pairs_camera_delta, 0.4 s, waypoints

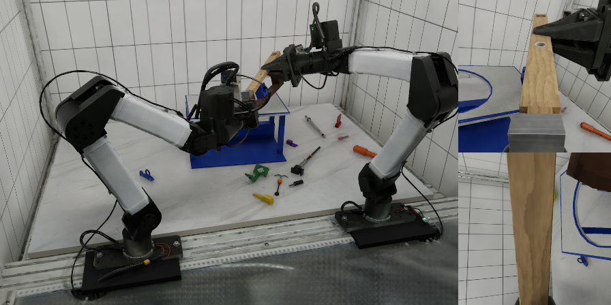R 104 -234 1169, -88 4 48, 31 80 51, 12. L 53 -126 1079, 41 -45 79, 88 -4 -48, 24. Camera 685, 0 -87 -49

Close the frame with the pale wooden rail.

R: position x=+1 y=+3 z=+0 rotation rx=-0.7 ry=+0.4 rz=-0.3 grip=-12 | L: position x=-17 y=-1 z=+7 rotation rx=-0.6 ry=-5.1 rz=-2.8 grip=-24
